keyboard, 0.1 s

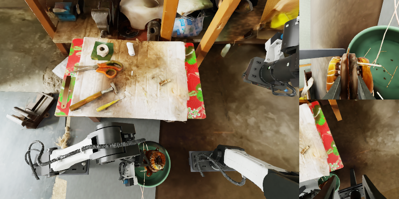R 351 443 253, 12 92 37, 95 0 -31, 45. L 29 838 -8, 73 61 -31, -66 74 -10, 27. Camera 1039, 5 93 36, 100 -6 0

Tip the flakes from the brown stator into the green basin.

L> a3 f3 s1 x27
